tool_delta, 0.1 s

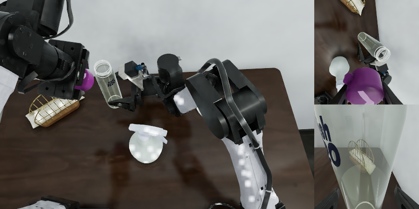R -139 646 357, -100 8 -3, -3 -1 100, 81. L -163 446 272, 12 93 34, 18 -36 92, 48. Camera 720, -1 90 43, 100 1 0

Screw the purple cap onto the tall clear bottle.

R501496506504502502501 L499499502501499500490
